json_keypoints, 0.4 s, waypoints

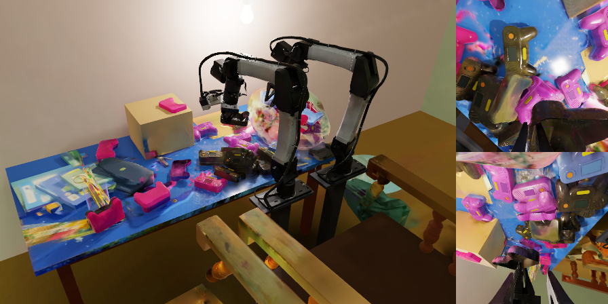R 273 27 241, 19 48 -86, -97 -5 -24, 32. L 307 202 191, 20 4 -98, 86 -49 16, 7. Camera -777 828 864, 72 -42 -55, -50 -86 0
{"right": {"points": [250.5, -29.8, 343.9, 298.5, 28.4, 247.1, 248.5, 26.0, 234.6]}, "left": {"points": [282.0, 196.7, 308.7, 318.1, 195.6, 193.4, 295.1, 208.6, 189.2]}}

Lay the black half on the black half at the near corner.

{"right": {"points": [247.0, -30.6, 342.7, 294.6, 28.8, 246.6, 244.9, 26.8, 234.3]}, "left": {"points": [257.7, 144.1, 316.3, 294.9, 154.7, 202.3, 275.5, 156.4, 197.8]}}
